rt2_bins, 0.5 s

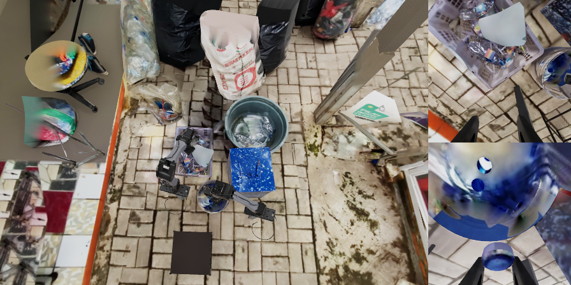R 42 -8 -260, 2 -6 -100, 86 -51 4, 33. L 281 286 78, 9 -1 -100, -47 -88 -4, 45. Camera -233 -45 1748, 35 9 -93, 26 -97 0

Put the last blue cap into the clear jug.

0 127 128 70 129 128 129 182 128 128 128 128 128 128 127
